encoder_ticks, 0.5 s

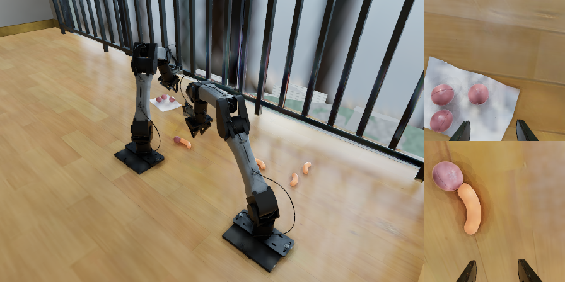R joints 67 142 134 -70 -1 -11, 201 177 75, 6 19 -98, 98 -20 2, 42. L joints 36 118 96 -48 10 25, 402 563 98, 37 6 -93, 15 -99 0, 46. Camera -545 -564 788, 61 54 -58, 67 -75 1
2812,3661,3569,1246,2034,1918,42,2454,3388,3140,1500,2164,2338,46

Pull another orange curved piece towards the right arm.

2838,3724,3700,1203,2016,1905,43,2454,3388,3140,1500,2164,2338,46
